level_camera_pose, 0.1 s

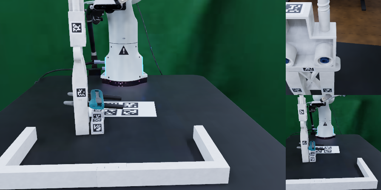R -53 -26 691, -86 48 -16, -18 0 98, 79. Camera 279, 0 30 95, 100 -1 0
R487494423414548484482500598079

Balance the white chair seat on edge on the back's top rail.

R487494422413547484481500598080
